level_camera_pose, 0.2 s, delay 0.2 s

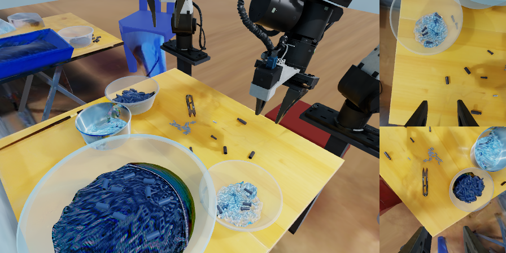R -57 188 613, -2 96 -27, -99 -6 -14, 47. L 154 282 375, -26 92 -28, -77 -2 64, 37. Camera 413, 0 65 76, 100 -1 0
R486547403498596473401494486047 L538571344474592472423498564037

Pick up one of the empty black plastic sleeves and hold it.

R502567388504598482418493444034 L534587345472590468417494556034
